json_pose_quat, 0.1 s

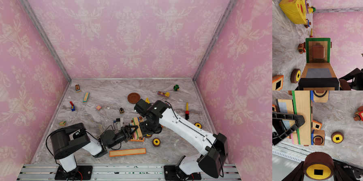R 164 -115 175, 0 10 -100, 30 -95 -9, 51. L 218 -48 109, 52 -85 -9, 2 -9 100, 31. Camera -114 -57 872, 64 1 -77, 0 -100 -1
{"right": {"position": [0.164, -0.115, 0.175], "rotation": [0.047, -0.987, -0.151, -0.006], "gripper": 0.051}, "left": {"position": [0.218, -0.048, 0.109], "rotation": [0.646, 0.715, 0.187, 0.192], "gripper": 0.031}}

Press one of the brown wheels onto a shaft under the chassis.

{"right": {"position": [0.166, -0.112, 0.172], "rotation": [0.044, -0.987, -0.156, -0.001], "gripper": 0.041}, "left": {"rotation": [0.647, 0.714, 0.187, 0.191], "gripper": 0.021}}
